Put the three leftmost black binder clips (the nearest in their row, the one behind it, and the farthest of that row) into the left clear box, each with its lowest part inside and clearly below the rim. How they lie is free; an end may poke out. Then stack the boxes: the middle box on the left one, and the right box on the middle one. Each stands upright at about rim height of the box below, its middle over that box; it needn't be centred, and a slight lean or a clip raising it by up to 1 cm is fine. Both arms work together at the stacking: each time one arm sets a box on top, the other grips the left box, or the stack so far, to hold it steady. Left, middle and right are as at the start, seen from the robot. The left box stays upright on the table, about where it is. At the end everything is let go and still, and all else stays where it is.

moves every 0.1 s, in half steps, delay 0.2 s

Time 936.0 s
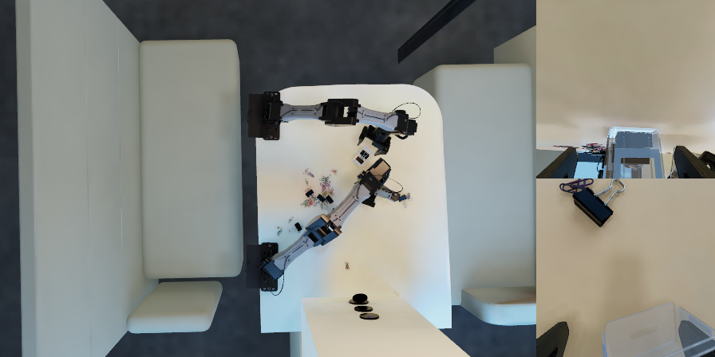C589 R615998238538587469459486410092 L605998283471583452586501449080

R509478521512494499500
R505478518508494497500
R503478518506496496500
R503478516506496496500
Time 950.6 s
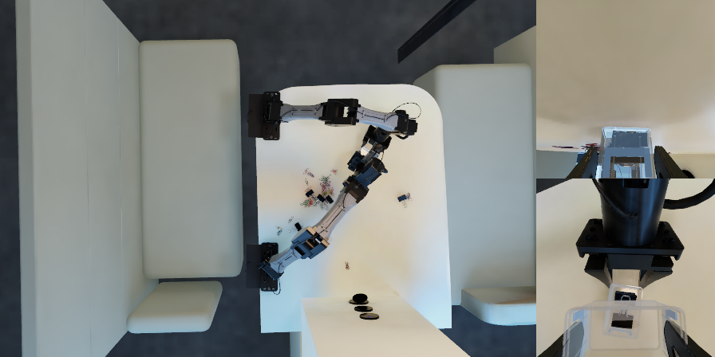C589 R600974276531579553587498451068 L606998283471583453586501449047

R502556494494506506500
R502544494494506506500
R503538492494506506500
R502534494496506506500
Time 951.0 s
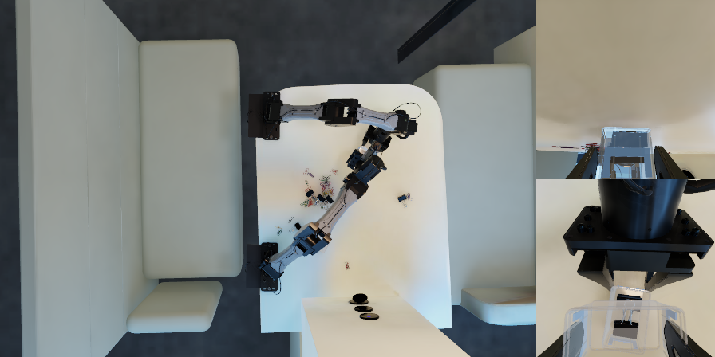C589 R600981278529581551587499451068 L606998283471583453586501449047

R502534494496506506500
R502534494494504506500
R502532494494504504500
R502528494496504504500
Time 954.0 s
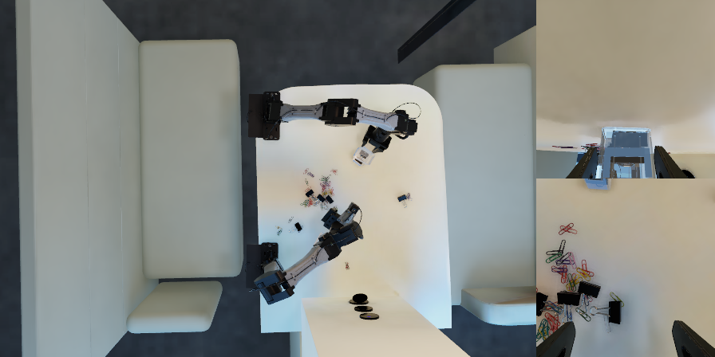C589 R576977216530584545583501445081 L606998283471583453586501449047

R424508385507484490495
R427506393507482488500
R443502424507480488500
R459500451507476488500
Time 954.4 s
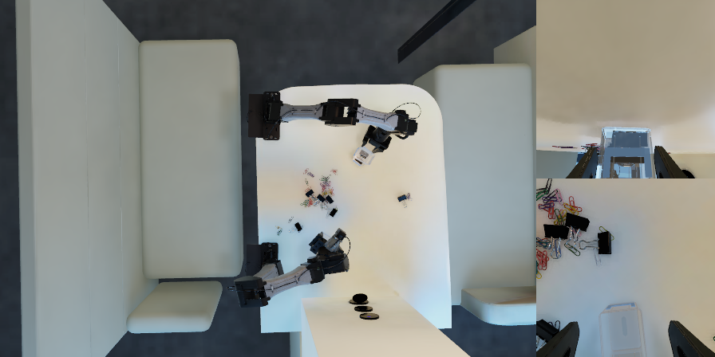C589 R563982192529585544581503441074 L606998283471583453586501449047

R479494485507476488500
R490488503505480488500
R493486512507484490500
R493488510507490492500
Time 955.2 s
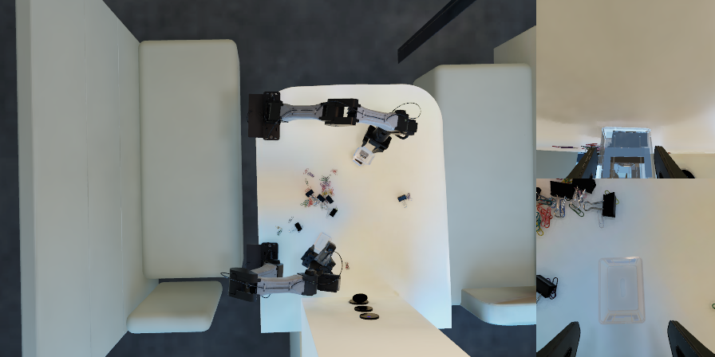C589 R557984182528583548586501448074 L606998283471583453586501449047

R500498502
hold
hold
hold
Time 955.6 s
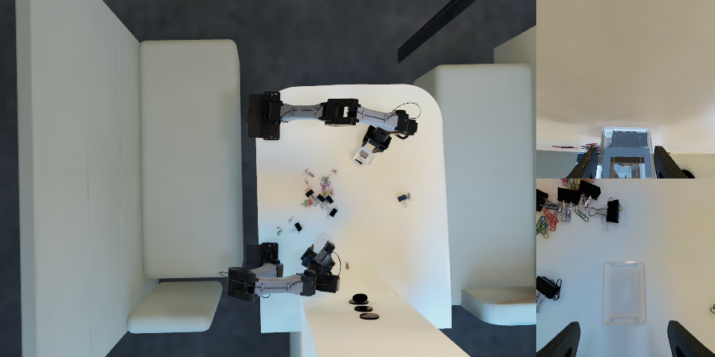C589 R557983183529582550586500450074 L606998283471583453586501449047

hold
R504516506500500502507
R507530515500500502507
R513546521500500502506
R510554527
R510556525497504508500
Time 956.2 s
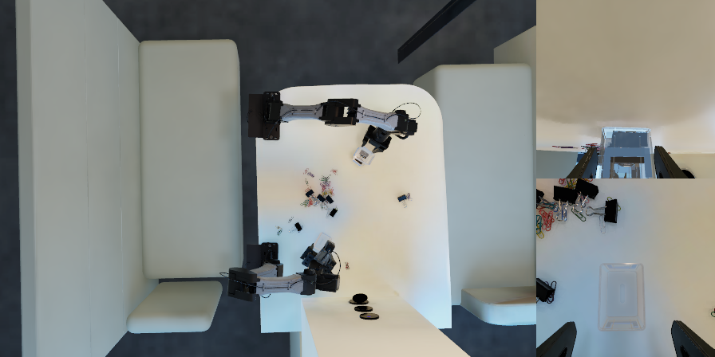C589 R558985184530581550587499451081 L606998283471583453586501449047

R509554523497506508500
R507546516497508508500
R505538514497508508500
R504524506495506508500
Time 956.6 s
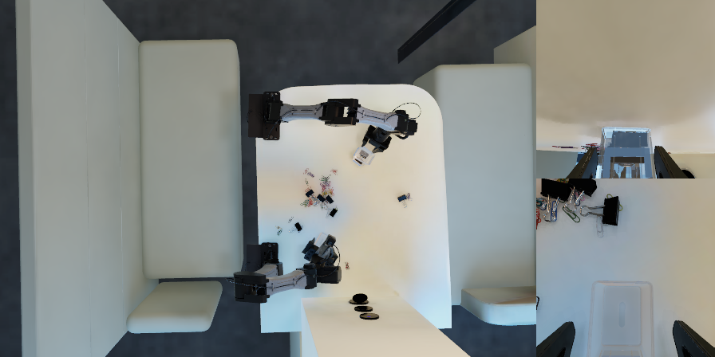C589 R560993188530580552588498452082 L606998283471583453586501449047

R502514502496506506500
R504508500496506504500
R504506500
R504506498
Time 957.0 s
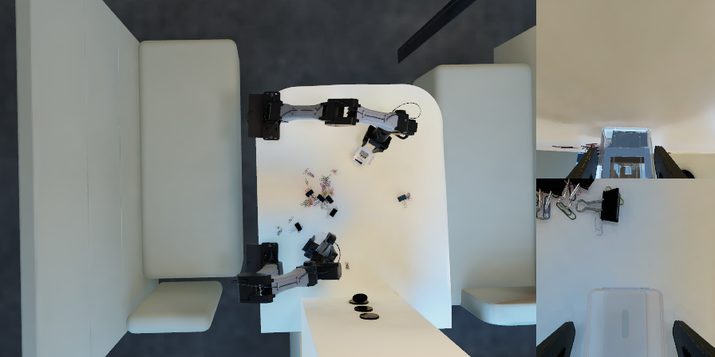C589 R560997190528581551587501451082 L606998283471583453586501449047

R504506498
R502504498
hold
hold
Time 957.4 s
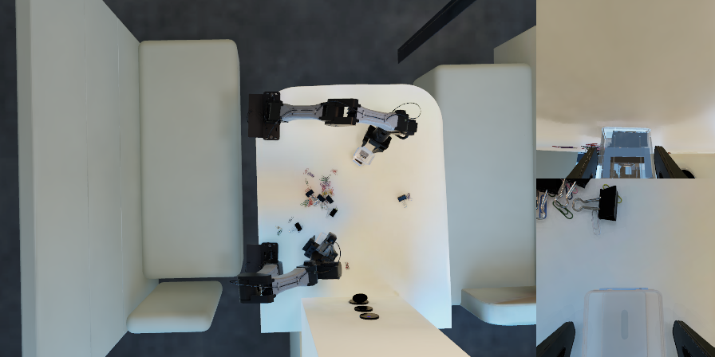C589 R561997190528582550586501450082 L606998283471583453586501449047

hold
hold
R502500502500498498461
R500500502500498498461
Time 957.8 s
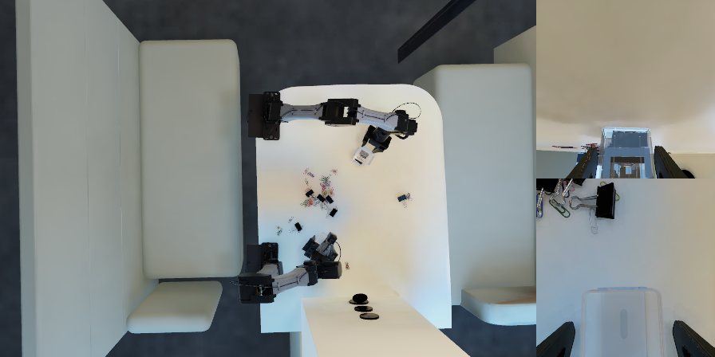C589 R561998189528582549586501449082 L606998283471583453586501449047

R500500502500498500482
hold
hold
hold
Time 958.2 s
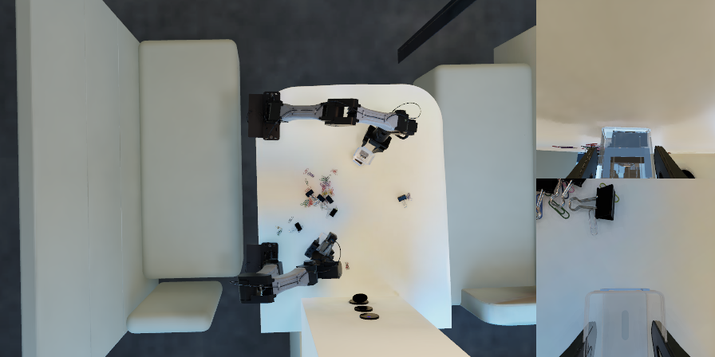C589 R561997189529582549586500449047 L606998283471583453586501449047

R514462501502500494507
R528424504503500488500
R548396537503498488500
R569380571503496484500
R573392605505496490500
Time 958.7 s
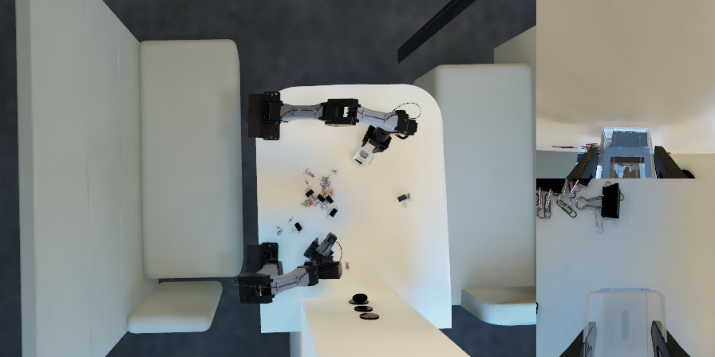C589 R560994190526583549586502450047 L606998283471583453586501449047

R570412619504500498500
R568422625502504500500
R572418625502506498500
R574416625504506498500
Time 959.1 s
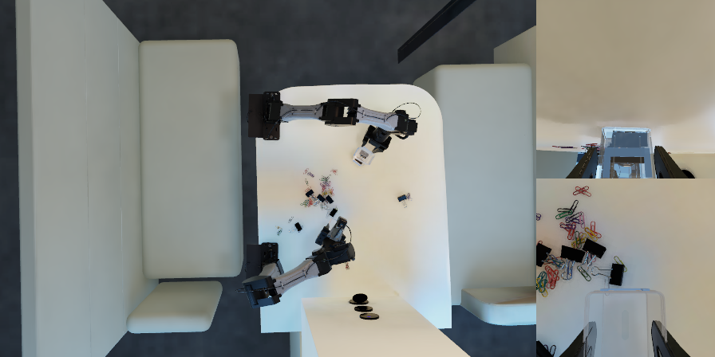C589 R570980209525581552591499459047 L606998283471583453586501449047

R574416627504506498500
R572416627504504496500
R572414629504502496500
R572412629504502494500
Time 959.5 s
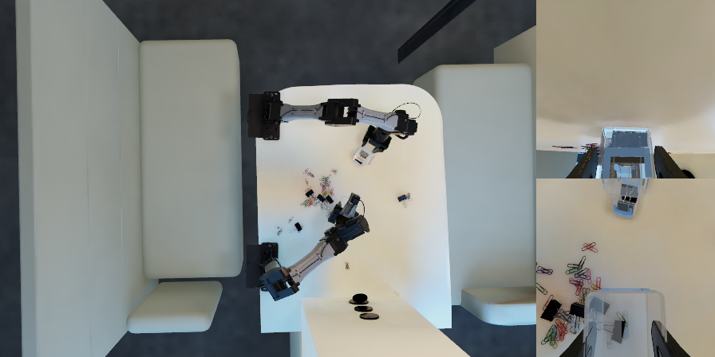C589 R580969231522582553592500462047 L606998283471583453586501449047

R571414631504502494500
R568442623504500494500
R564470617506500494500
R545522575500502498500
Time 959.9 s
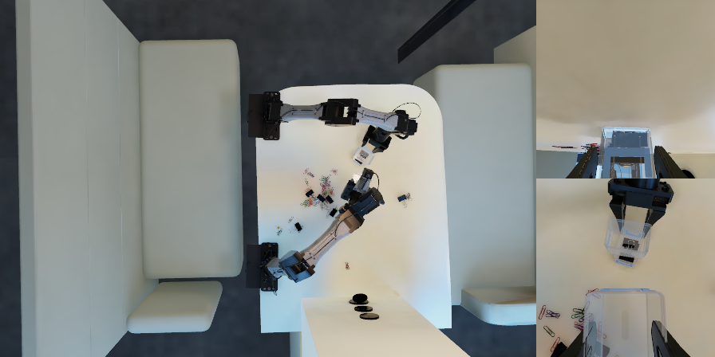C589 R590959254520582554594500465047 L606998283471583453586501449047

R525556542496502504500
R515538517
R513506509
R512486505502504496500
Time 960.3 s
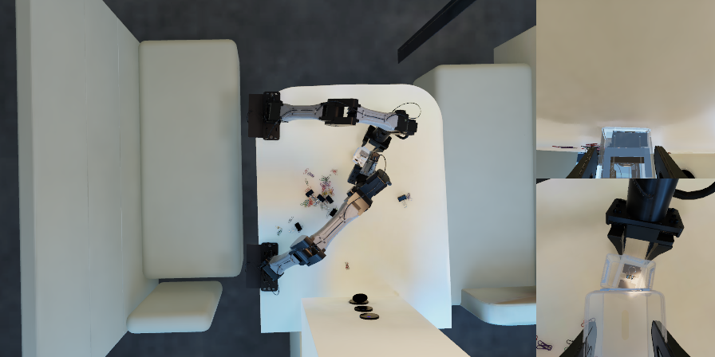C589 R595965266517583552594501467047 L606998283471583453586501449047

R512480505504504494500
R512480505504504494500
R512482505504504494500
R508484503502504496500
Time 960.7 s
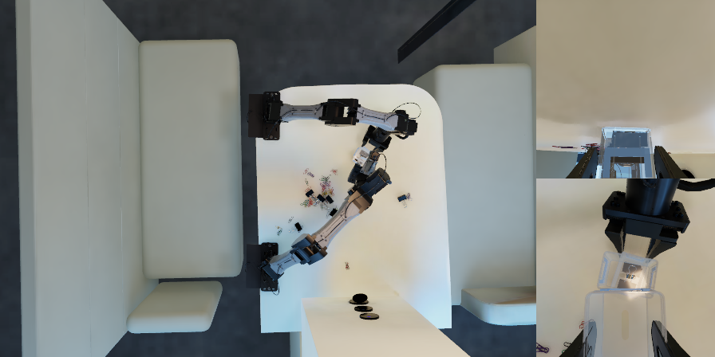C589 R595967266517584552594502466047 L606998283471583453586501449047

R508484503
R506484502
R502490502
hold
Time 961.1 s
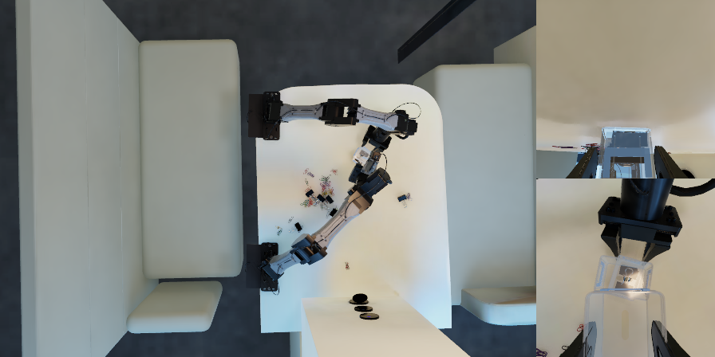C589 R596966266519583552594501465047 L606998283471583453586501449047

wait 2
R511484523504498496500
R521468547509498493500
R524484564506500494500
R518520561
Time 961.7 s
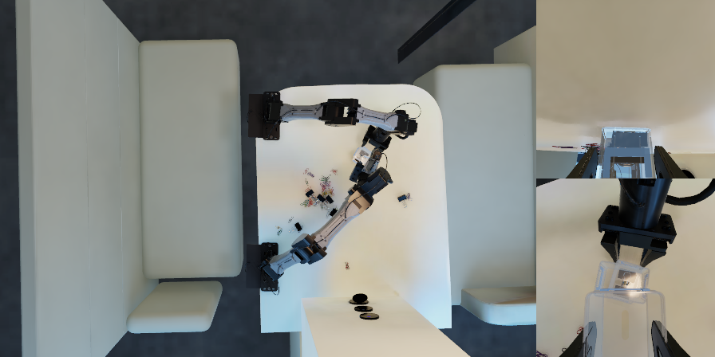C589 R597964267520583553593500464047 L606998283471583453586501449047

R510570537491500509500
R503598512487502513500
R502584498489502511500
R502562496491502507500
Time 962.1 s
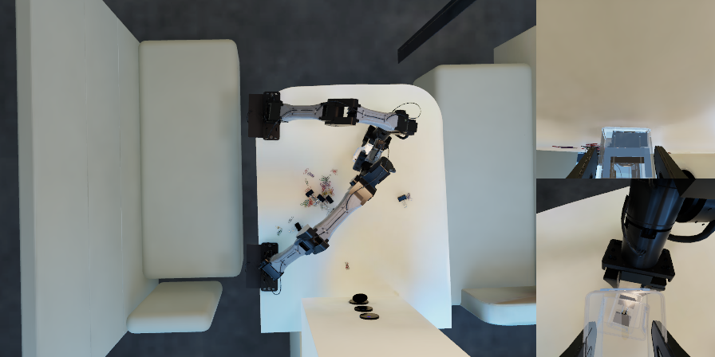C589 R600962278522580556594498466047 L606998283471583453586501449047

R500550496494502506500
R498548494494500506500
R497548492491500507500
R497542492491500507500
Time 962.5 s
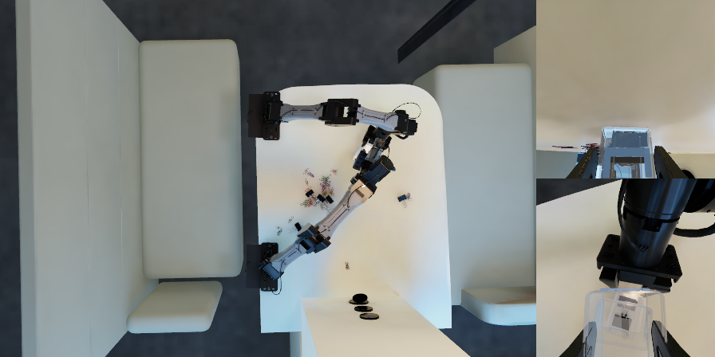C589 R601966279522580555594499465047 L606998283471583453586501449047

R496538494494500506500
R496538494494500506500
R497536492494500506500
R498524496496500504500
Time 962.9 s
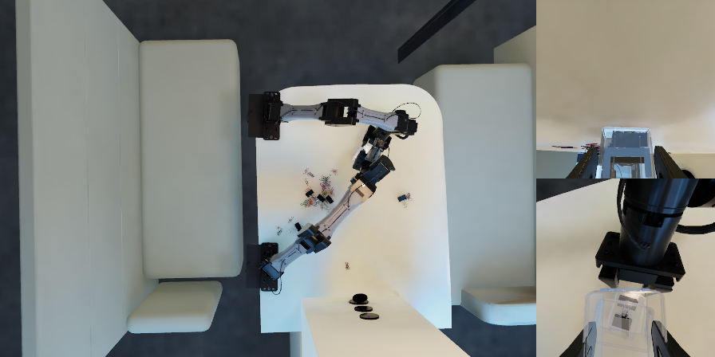C589 R601967279521581555594499465047 L606998283471583453586501449047

R500514498
R502506498
hold
hold
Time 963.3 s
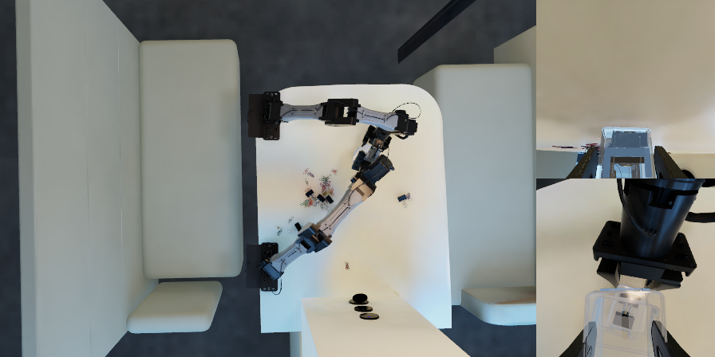C589 R600971278520583553594500465047 L606998283471583453586501449047

hold
R502502498500500500525
R500502500500500500525
R500502500500500500513
hold
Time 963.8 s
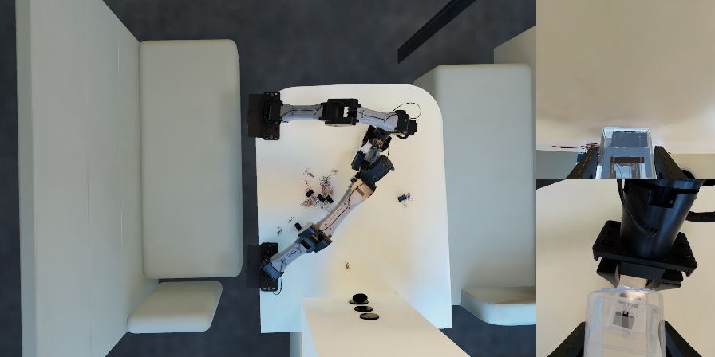C589 R600972278519583553594500465065 L606998283471583453586501449047

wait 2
R500446494506500494500
R501392488513500487500
R496370476513500487506 L500500500500500500527
R492344469515498485506 L500500500500500500527
R491322461519500481508 L518476507505500492514
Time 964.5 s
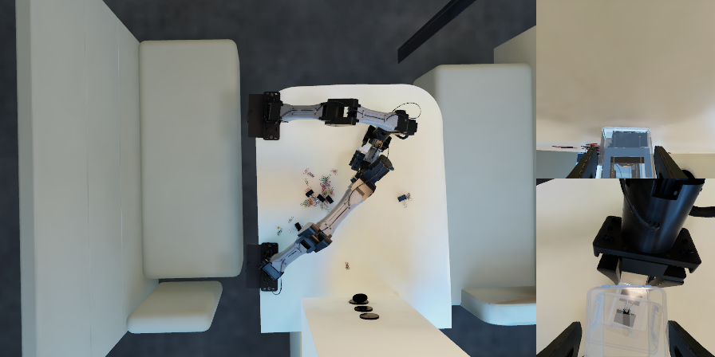C589 R600972277519583552594501465071 L606998283471583453586501449047

R489316455519500481505 L533454514509500485500
R487376459511498491505 L544428527518500477500
R490440469502498498500 L545412539524498474500
R493470484 L531420544525498480500
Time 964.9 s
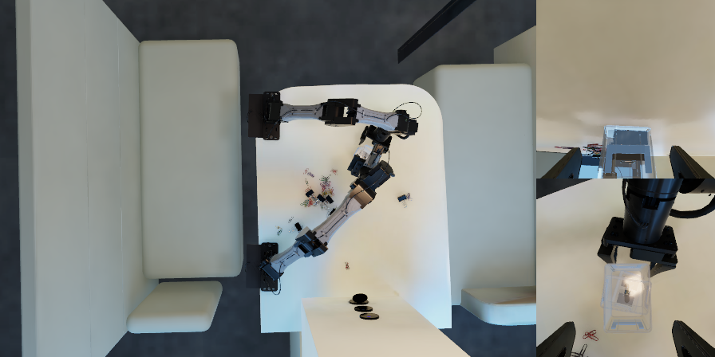C589 R597958271520583552593500464082 L607997284472585456586501448073

R495472492 L521426545525498484500
R498468496504496496500 L518438533517496485500
R498468496504496496500 L518450523509496485500
R498466496506496496500 L517456515505496486500
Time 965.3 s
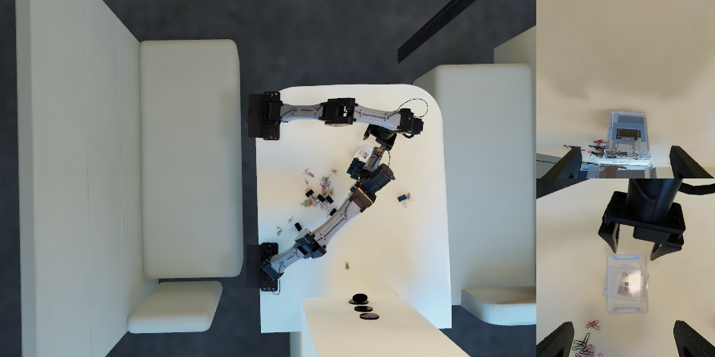C589 R596956269519584551593501464084 L609990289474590466585504447073

R502464498506498494500 L515454509503496486500
R502468498506498496500 L516454507501496486500
R500472498506498496500 L516454507499494486500
R500480500 L514458505499496488500
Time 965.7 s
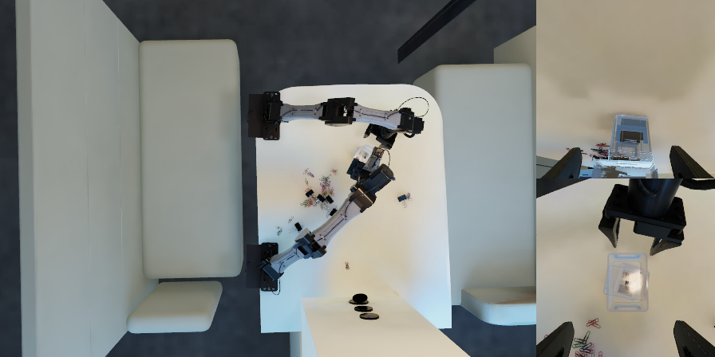C589 R596955268519584551594501465084 L609990291475592469585505447073

R498488498 L510468503499496490500
R498488500 L506484500
R498488500
R498488498 L500506498
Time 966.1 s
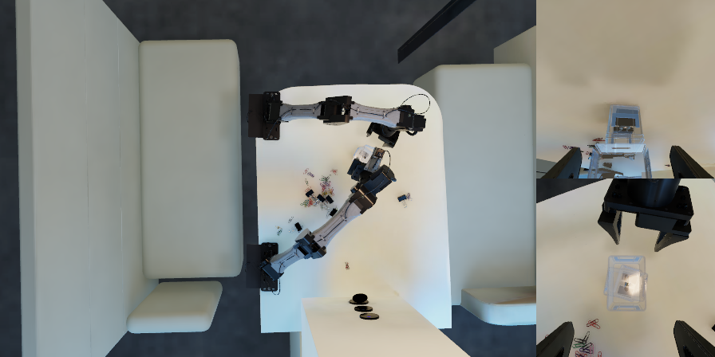C589 R596954268518583552594501466084 L611984291481593468586500449073

R498490498 L500506498
R498490498 L500506498
R498494500 L500506500
R500502500 L500506500
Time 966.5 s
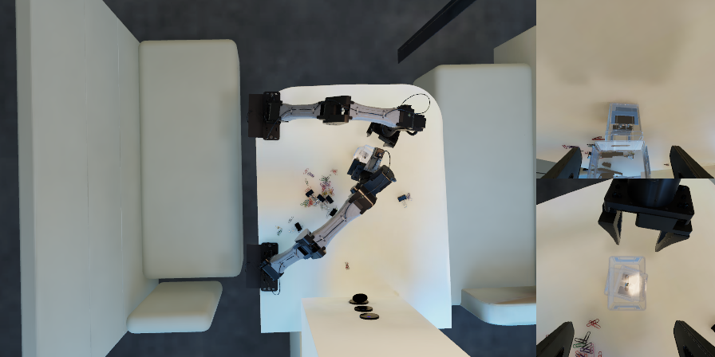C589 R596953268519583553594501466084 L611984291481593468586500449073

R500508500 L498506500
R500508500 L498506500
R500508500 L498506500
R500510500 L496506500
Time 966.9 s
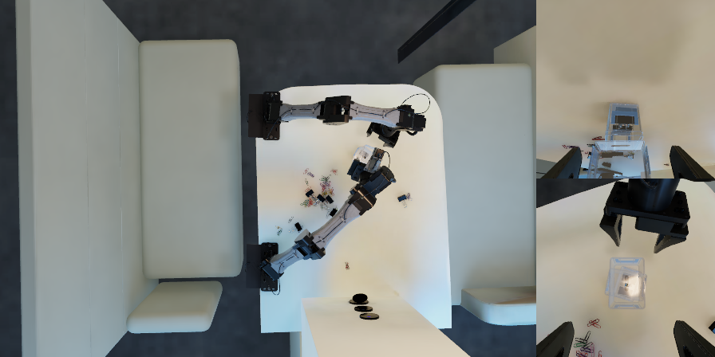C589 R596951268519582553594500466084 L611984291481593468586500449073

R500508500 L498506500
R500508500 L498506500
R500508500 L498506500
R500508500 L498506500
R500508500 L498506500
R500508500 L498506500
R500508500 L498506500
R500506500 L498506500
R500506500 L498504500
R500506500 L498504500
R500506500 L498504500
L498504500
L498504500
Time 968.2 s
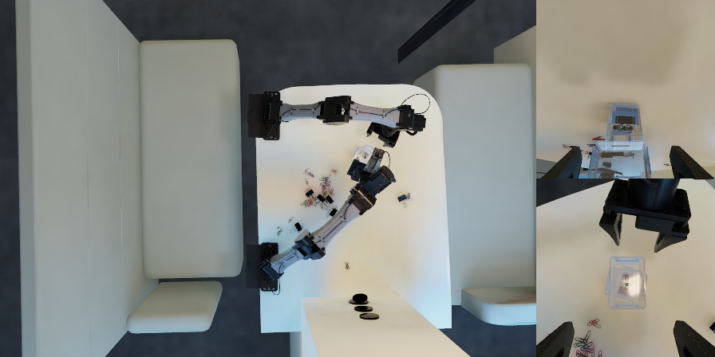C589 R596952268519583553594500466084 L611984291481593468586500449073

done
